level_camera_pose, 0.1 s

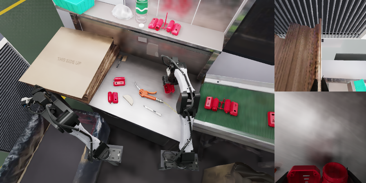R 249 898 598, -1 99 16, 100 0 7, 73. L -627 785 495, -67 2 74, -1 -100 2, 4. Camera 962, 1 86 51, 100 -2 0
R562725399499599516600500507073 L343696374433502574499400502004

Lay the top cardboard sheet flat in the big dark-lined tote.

R562725399499599516600500507060 L343691371433500574500400500000
